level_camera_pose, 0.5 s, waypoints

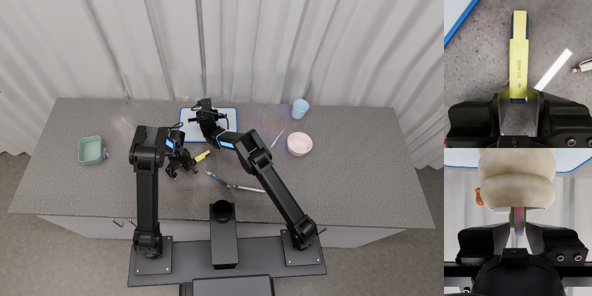R -73 988 756, -12 35 93, -99 0 -13, 22. L -139 1101 537, 28 94 22, 61 0 -79, 22. Camera 1116, 0 87 49, 100 0 0
R482747439488535593401500487022 L465775384528594522561500421022

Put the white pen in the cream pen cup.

R500742424497551586420550467023 L466764386523594526550511414000
